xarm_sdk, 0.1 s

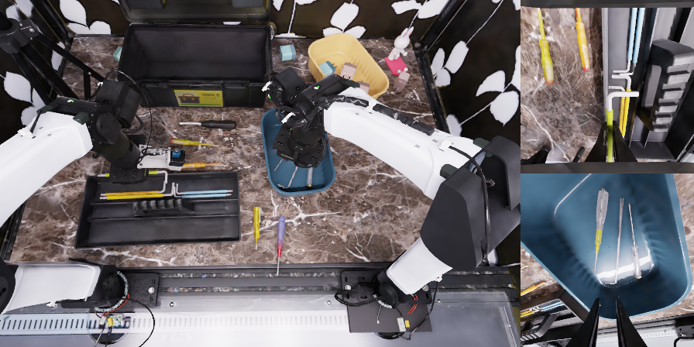R 280 -97 98, 5 5 -100, -41 -91 -7, 22. L 254 251 81, 6 -2 -100, -100 -4 -5, 8. Camera 0 0 700, 38 -3 -93, -1 -100 3
right.set_servo_cartesian([279.8, -96.7, 97.6, -176.0, -1.2, -24.2])
right.set_gripper_position(197)
left.set_servo_cartesian([254.0, 250.5, 80.7, -176.9, -1.2, -87.6])
left.set_gripper_position(70)

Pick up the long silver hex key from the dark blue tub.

right.set_servo_cartesian([267.5, -107.8, 86.5, -180.0, 0.2, -24.6])
right.set_gripper_position(195)
left.set_servo_cartesian([236.8, 253.4, 71.7, -180.5, -0.2, -87.5])
left.set_gripper_position(0)
